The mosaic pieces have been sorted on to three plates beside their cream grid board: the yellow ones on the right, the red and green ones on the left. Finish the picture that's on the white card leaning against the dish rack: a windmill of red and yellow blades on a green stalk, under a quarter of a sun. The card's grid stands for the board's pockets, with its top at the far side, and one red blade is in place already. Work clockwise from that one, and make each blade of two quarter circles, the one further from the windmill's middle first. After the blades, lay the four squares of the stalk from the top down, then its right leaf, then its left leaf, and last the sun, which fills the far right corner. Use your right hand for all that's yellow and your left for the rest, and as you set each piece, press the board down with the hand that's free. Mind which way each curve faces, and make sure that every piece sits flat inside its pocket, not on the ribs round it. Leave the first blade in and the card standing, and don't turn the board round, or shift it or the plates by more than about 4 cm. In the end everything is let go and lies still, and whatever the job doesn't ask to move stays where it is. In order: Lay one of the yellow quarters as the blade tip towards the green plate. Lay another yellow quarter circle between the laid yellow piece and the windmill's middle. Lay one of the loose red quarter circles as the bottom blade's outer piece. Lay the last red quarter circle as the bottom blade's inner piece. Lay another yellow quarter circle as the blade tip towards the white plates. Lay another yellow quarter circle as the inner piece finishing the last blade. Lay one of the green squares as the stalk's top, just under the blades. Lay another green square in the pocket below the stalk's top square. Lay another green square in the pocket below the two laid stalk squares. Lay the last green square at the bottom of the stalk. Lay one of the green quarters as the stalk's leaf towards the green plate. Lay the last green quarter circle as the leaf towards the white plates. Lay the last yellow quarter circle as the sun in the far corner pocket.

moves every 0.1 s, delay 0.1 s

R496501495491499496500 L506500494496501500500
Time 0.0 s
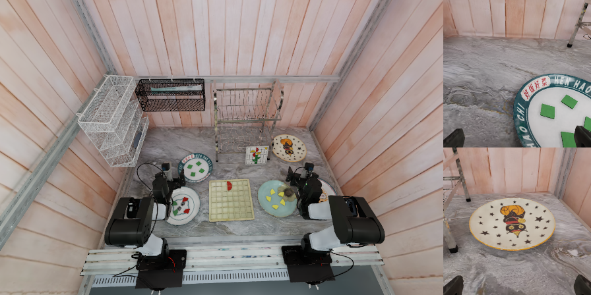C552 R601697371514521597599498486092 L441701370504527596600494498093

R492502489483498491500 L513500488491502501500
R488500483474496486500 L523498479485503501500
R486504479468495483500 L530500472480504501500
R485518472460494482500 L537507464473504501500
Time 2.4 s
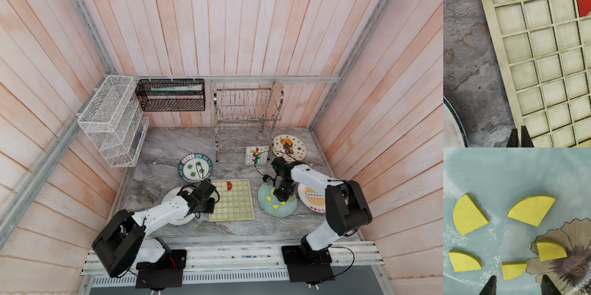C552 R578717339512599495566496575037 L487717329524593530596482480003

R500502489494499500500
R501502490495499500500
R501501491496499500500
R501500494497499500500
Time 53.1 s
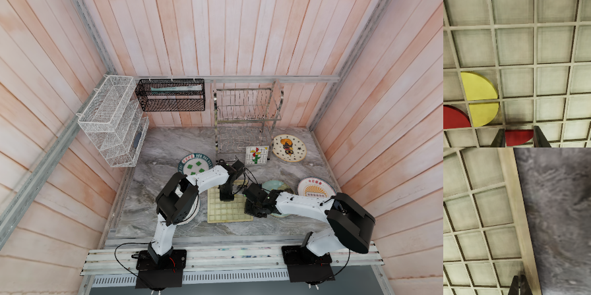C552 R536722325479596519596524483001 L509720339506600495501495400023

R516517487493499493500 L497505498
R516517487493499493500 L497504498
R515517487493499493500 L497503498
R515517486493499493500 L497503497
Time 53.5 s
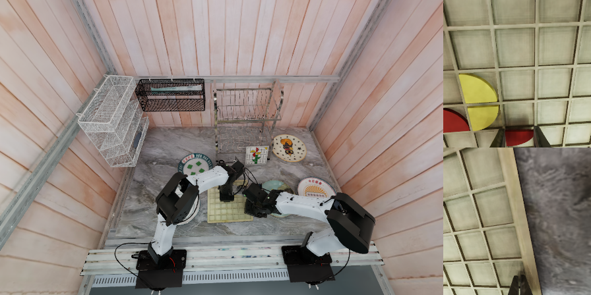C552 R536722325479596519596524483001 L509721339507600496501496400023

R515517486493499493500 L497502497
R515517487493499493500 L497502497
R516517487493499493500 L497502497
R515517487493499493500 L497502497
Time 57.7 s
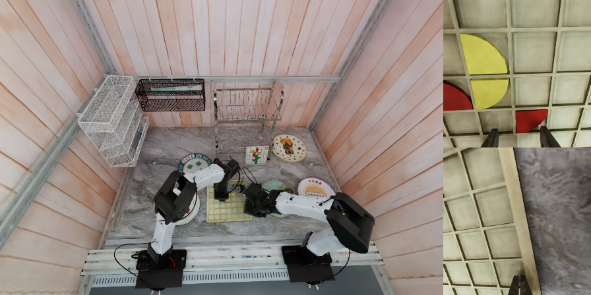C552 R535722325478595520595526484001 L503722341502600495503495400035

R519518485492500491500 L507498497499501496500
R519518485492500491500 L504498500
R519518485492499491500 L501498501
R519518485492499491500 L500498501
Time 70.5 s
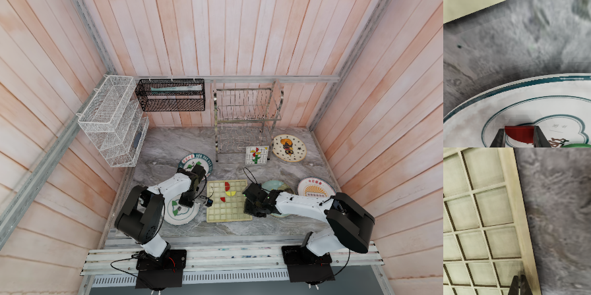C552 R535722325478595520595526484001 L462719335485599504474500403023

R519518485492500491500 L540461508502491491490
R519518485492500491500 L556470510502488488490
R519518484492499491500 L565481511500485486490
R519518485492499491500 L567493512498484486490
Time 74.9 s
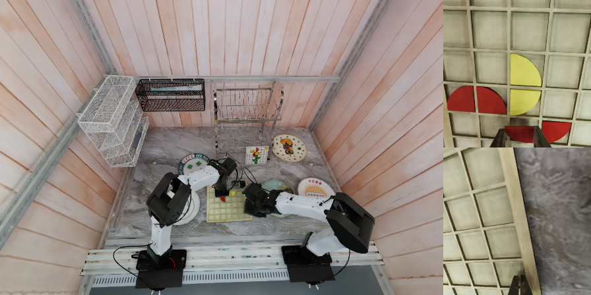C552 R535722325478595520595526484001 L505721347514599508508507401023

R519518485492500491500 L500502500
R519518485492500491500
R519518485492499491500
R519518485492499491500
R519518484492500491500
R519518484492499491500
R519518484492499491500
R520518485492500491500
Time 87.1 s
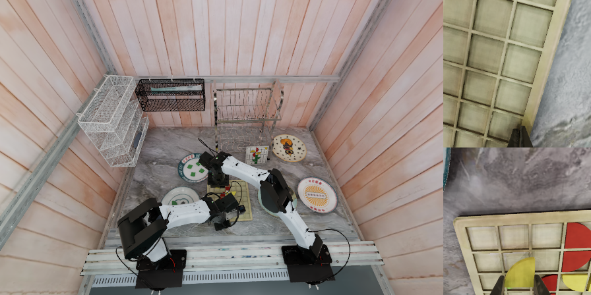C552 R497717353496600503600504498023 L506722314523596515530508405001

R495504491497497500490 L488518493496500507500
R495503491497497500490 L488518493496500507500
R496503492497497500490 L488518493496500507500
R496503491497497500490 L488518493496500507500
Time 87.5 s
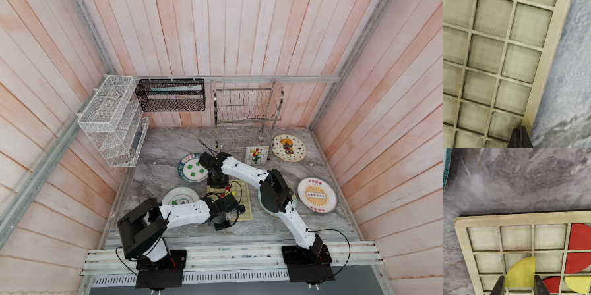C552 R496718353495600503600505499023 L506722314523596515530508405001

R496501493498497500490 L488518493496500507500
R498500495 L488518493496500507500
R499499498 L488518493495500507500
L488518493495500507500
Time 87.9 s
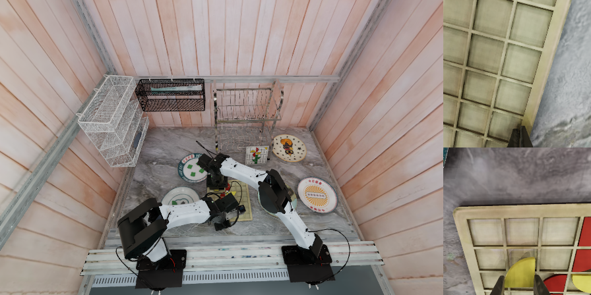C552 R495719351495600500600505501023 L506722314523596515530508405001

R500498501 L488518493496500507500
R500498501 L488518493496500507500
L488518493496500507500
L488518493496500507500
R500502501 L486519492495500507500
R500506501 L485519492495500508500
R500508501 L483519491495500509500
R500509501 L482520490494500509500
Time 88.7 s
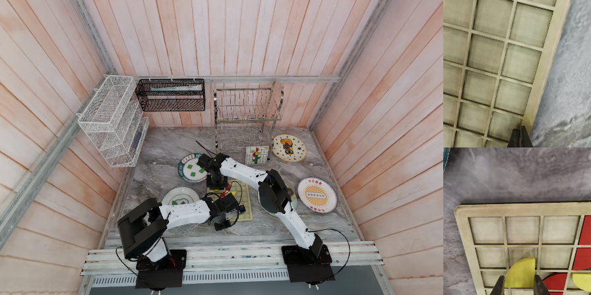C552 R495719351495600501600505502023 L506722314523596515530508405001

R501509500 L482520490494500509500
R502509500 L482520490494500509500
R502508500 L483520490494500509500
R502508500 L483520490494500509500
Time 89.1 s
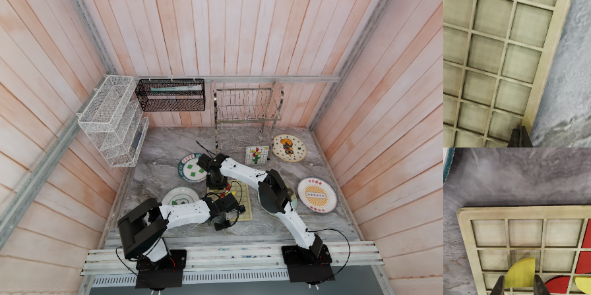C552 R495719351494600501600506502023 L506722314523596515530508405001

R502508499 L483520490494500509500
R502507499 L483519490494500509500
R502506499 L483520490494500509500
R501504500 L483519490494500509500
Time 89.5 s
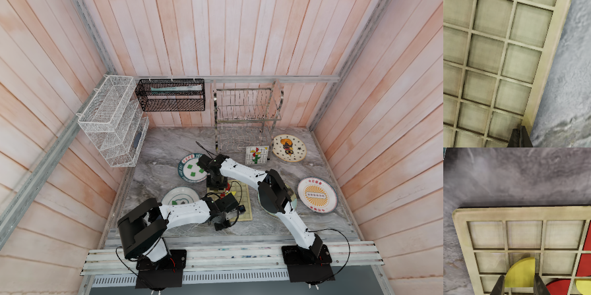C552 R495721351495600500600505502023 L506722314523596515530508405001

L483520490494500509500
L483520490494500509500
L483520490494500509500
R501500501 L483519490494500509500
R501499500 L483520490494500509500
R503499502 L483520490494500509500
R505499504 L483520490494500509500
R506499506 L483520490494500509500
R506499506 L483520490494500509500
R506499506 L483520490494500509500
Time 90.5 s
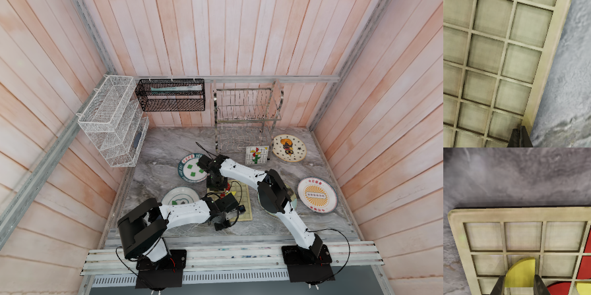C552 R495721351495600500600505502023 L506722314523596515530508405001

R506499506 L483520490494500509500
R505499506 L483520490494500509500
R505500506 L483520490494500509500
R505500506 L483520490494500509500
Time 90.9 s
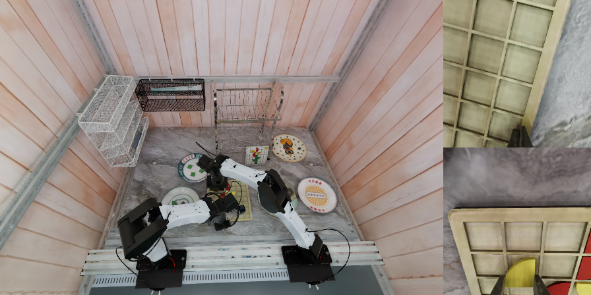C552 R495721351495600500600505503023 L506722314523596515530508405001

R505500506 L483520490494500509500
R505500505 L483520490494500509500
R505500505 L483520490494500509500
R506500505 L483520490494500509500
R506500505 L483520490494500509500
R506500505 L483520490494500509500
R506500505 L483519490494500509500
R506499505 L483520490494500509500
R506497505 L483520490494500509500
R507497507 L483520490494500509500
R508497510 L483520490494500509500
R508497510 L483520490494500509500
R507498510 L483520490494500509500
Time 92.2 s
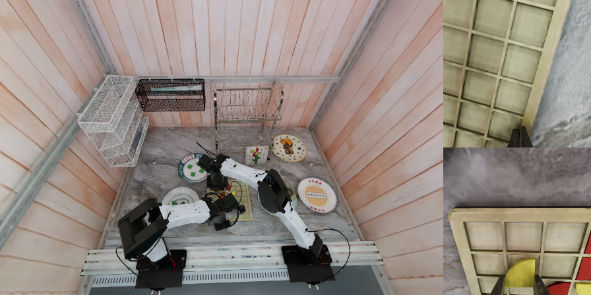C552 R495721351494600499600506503023 L506722314523596515530508405001

R507498510 L483520490494500509500
R507498510502502498490 L483519490494500509500
R507498510502502498490 L483520490494500509500
R507498510502502498490 L483520490494500509500
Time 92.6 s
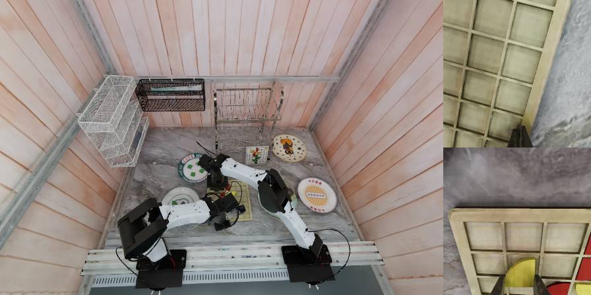C552 R496721351494600499600506503023 L506722314523596515530508405001

R507498508502502498490 L483520490494500509500
R505498507 L483520490494500509500
R504498506 L483520490494500509500
R504498506 L483520490494500509500
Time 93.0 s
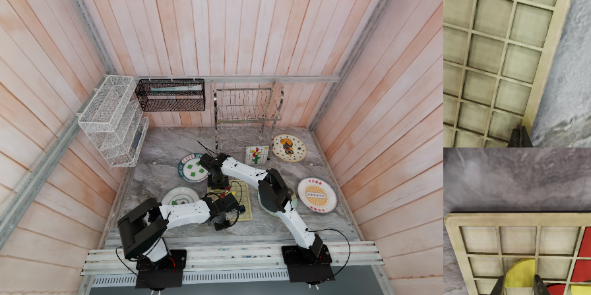C552 R496721352494600498600506502023 L506722314523596515530508405001

R503498506 L483520490494500509500
R503498506 L483520490494500509500
R503498505 L483520489494500509500
R502498505 L482520489494500509500
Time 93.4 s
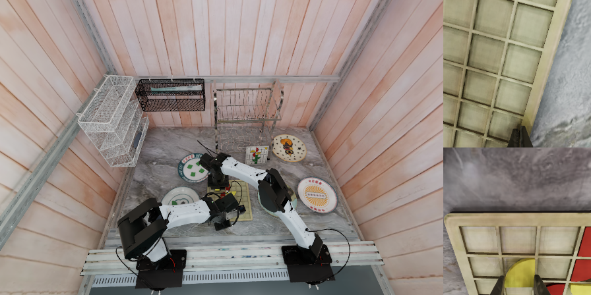C552 R497721352495600498600505502023 L506722314523596516530509405001

R501499504 L482520489494500510500
R501499504 L482520489494500510500
R500499503 L482520488493501510500
R499499502 L482520489493500509500
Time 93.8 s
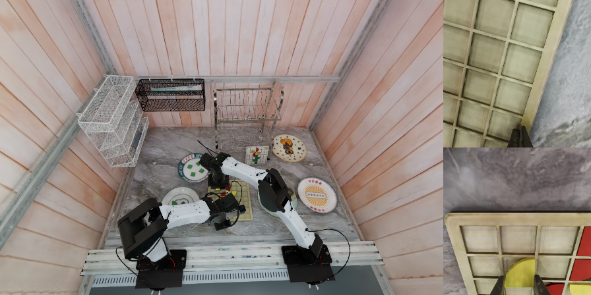C552 R497721353496600499600504502023 L506722314523596516530509405001

R499499502 L482520489494500509500
R500499502 L482519488494501509500
L482520488493501510500
R500499501500500501514 L481520488493500510500
R500499500500500501511 L482520488493501510500
R500499500500500501508 L482519488493501509500
R494499488496498502500 L482519488493501509500
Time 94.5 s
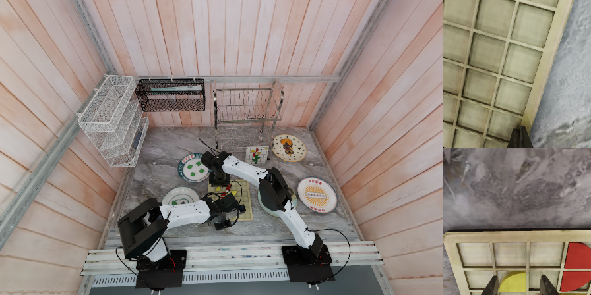C552 R500721359498600505600502498034 L506722314523596516530509405001

R489499481495497503500 L482520488493501509500
R488500479494496503500 L482519488493500509500
R490499482495497503500 L482519488493500509500
R494498490496499503500 L482519488493501509500
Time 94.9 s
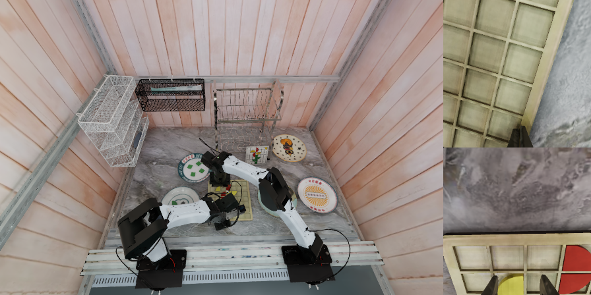C552 R498721355497600503600503501034 L506722314523596516530509405001

R499497496 L482519488493501509500
R501496499 L482519488493501509500
R501496501 L482519488493501509500
R502496502 L482519488493500509500
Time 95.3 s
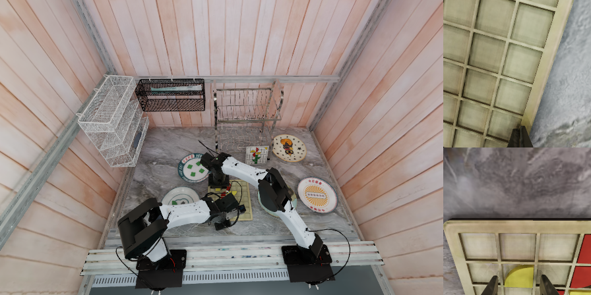C552 R497722354495600500600505501034 L506722314523596516530509405001

R501496502 L482519488493500509500
R500496502 L482519488493501509500
R500496501 L482519488493501509500
R500496501 L482519488493501509500
R500498501 L482519488493501509500
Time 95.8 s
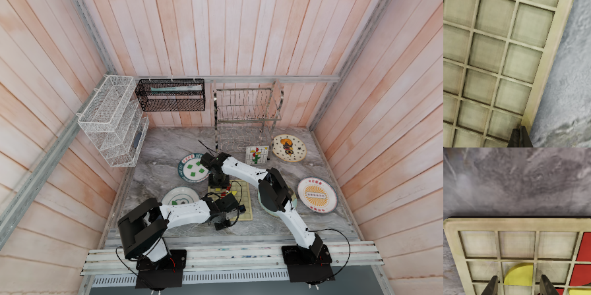C552 R497721354495600500600505501034 L506722314523596516530509405001

L482519488493500509500
L482519488493500509500
L482519488493501509500
L482519488493501509500
L482519488493501509500
L482519488493500509500
R500491501 L482519488493500509500
R501482501 L482519488493501509500
R506468499501498500500 L482519488493501509500
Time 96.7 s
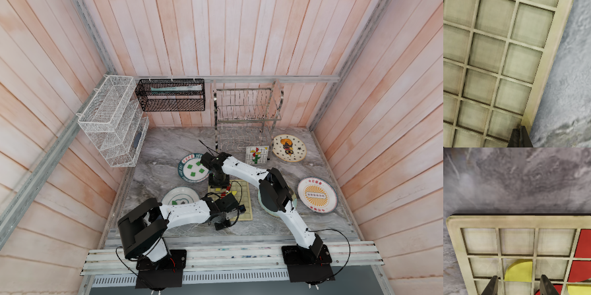C552 R498719353495600499600505501034 L506722314523596516530509405001

R510458498501496501500 L482519488493501509500
R529456491502490502500 L482519488493501509500
R544458487503484503500 L482519488493500509500
R563469481504480503500 L482519488493500509500
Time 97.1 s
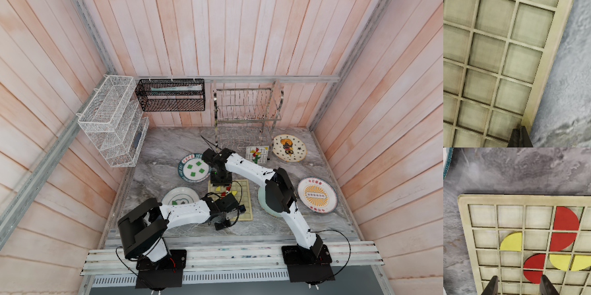C552 R506708350495600500600505507034 L506722314523596516530509405001

R566480481505477506500 L482519488493501509500
R567492481505475507500 L482519488493501509500
R564498482506473508500 L482519488493501509500
R562503483507472508505 L482519488493500509500
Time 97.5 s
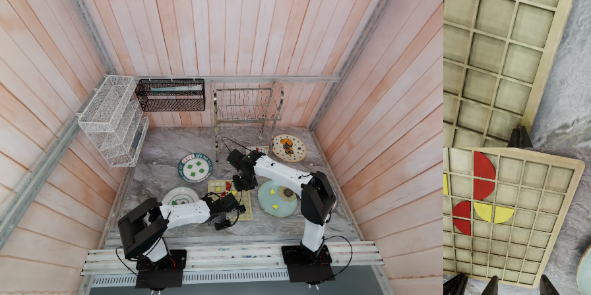C552 R533703341494600501597506525034 L506722314523596516530509405001

R562506482507471508505 L482519488493500509500
R560509482507471508500 L482519488493501509500
R558512483507471507500 L482519488493501509500
R549517485507470507500 L482519488493501509500
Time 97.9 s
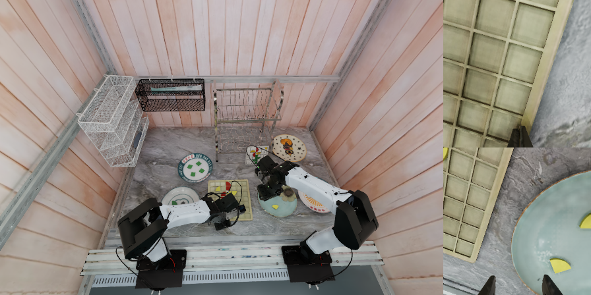C552 R558705333489599503589509544038 L506722314523596516530509405001

R541520487507470507500 L482519488493501509500
R527525492506472506500 L482519488493500509500
R517528496506474506500 L482519488493500509500
R504527501505480506500 L482519488493501509500
